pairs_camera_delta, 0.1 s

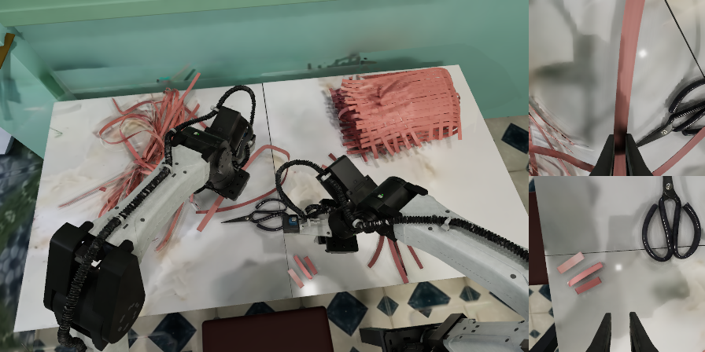R 115 128 690, -33 40 85, -5 -91 41, 18. L -82 23 751, 8 27 96, 86 47 -20, 11. Camera 763, 0 -40 -92

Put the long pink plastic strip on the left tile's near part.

R: position x=+0 y=+0 z=+0 rotation rx=-0.1 ry=+0.1 rz=+0.0 grip=-1 | L: position x=+5 y=+16 z=-35 rotation rx=+3.3 ry=+5.5 rz=+4.7 grip=-11
